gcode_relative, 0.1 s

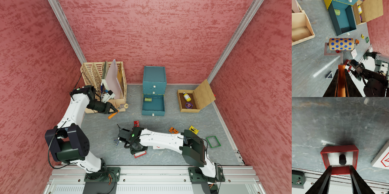R 130 97 43, 1 0 -100, 28 -96 0, 41. L 317 249 197, 12 -68 -72, -36 -71 61, 16. Camera -47 59 799, 63 -1 -78, 0 -100 1

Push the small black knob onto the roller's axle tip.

T1 G91 G1 X0.8 Y0.3 Z-2.7 A0.0 B0.0 C0.0 S40.2
T2 G91 G1 X0.0 Y0.0 Z0.0 A0.0 B0.0 C0.0 S0.0
